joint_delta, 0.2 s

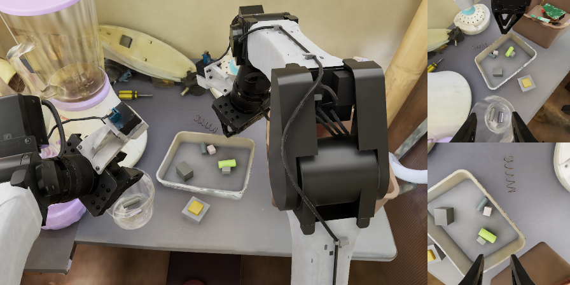R joints 6 117 95 -59 -9 -35, 424 -71 100, 14 17 -97, 65 -76 -4, 31. L joints 13 63 43 -35 38 54, 287 104 172, 59 -48 -65, -73 -66 -17, 40. Camera -57 -20 665, 62 -2 -78, -3 -100 0

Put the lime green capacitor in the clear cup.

R474386391570479503501 L446564502592478509501
